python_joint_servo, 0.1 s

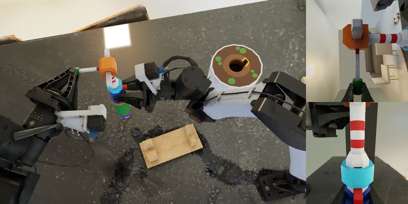R joints 43 114 58 73 -38 10, 306 78 259, 13 97 22, 99 -14 0, 30. L joints -30 57 52 4 8 93, 307 147 381, 79 -61 -3, 0 5 -100, 13. Camera 5 8 844, 39 -2 -92, -24 -97 -8
right.servo_j([0.744, 1.998, 1.017, 1.270, -0.664, 0.183])
right.gripper.move(0.030)
left.servo_j([-0.521, 0.998, 0.899, 0.067, 0.133, 1.616])
left.gripper.move(0.013)

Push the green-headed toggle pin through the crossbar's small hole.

right.gripper.move(0.000)
left.servo_j([-0.543, 1.006, 0.897, 0.082, 0.108, 1.615])
left.gripper.move(0.000)
